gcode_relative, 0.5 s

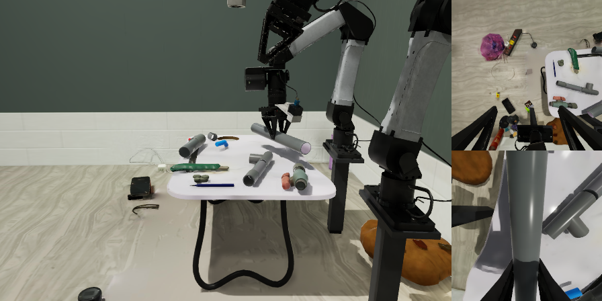R 214 -178 70, -5 15 -99, 88 47 2, 34. L 275 275 315, 47 1 -88, 1 -100 -1, 95. Camera 294 938 319, 7 -96 -26, -100 -8 0

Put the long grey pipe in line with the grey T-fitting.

T1 G91 G1 X-3.5 Y-101.7 Z-1.2 A0.0 B-0.7 C-33.5 S0.0
